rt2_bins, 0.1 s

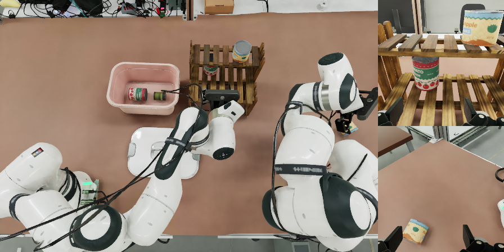R 224 -640 212, -37 -60 -71, -77 62 -12, 90. L 402 -109 211, 93 -4 -38, -4 -100 1, 89. Camera -78 6 1063, 33 1 -94, 0 -100 -1

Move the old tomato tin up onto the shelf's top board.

0 126 114 124 138 117 111 0 128 128 128 128 128 128 1
